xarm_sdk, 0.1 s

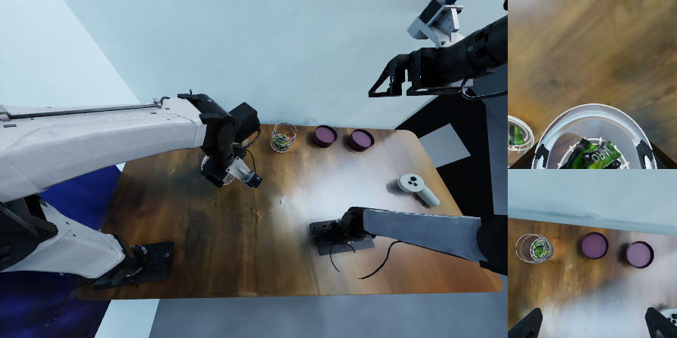R 269 -356 307, 48 -1 -88, -2 -100 1, 95. L 216 41 74, 7 -1 -100, -76 65 -6, 81. Camera 6 7 520, 42 -11 -90, -12 -99 6
right.set_servo_cartesian([268.7, -356.2, 307.3, 179.6, -28.4, -0.8])
right.set_gripper_position(850)
left.set_servo_cartesian([216.3, 40.8, 74.0, -176.5, 2.5, -130.4])
left.set_gripper_position(724)

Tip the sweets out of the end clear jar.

left.set_servo_cartesian([205.5, 34.9, 66.6, -180.3, 16.0, -139.6])
left.set_gripper_position(536)
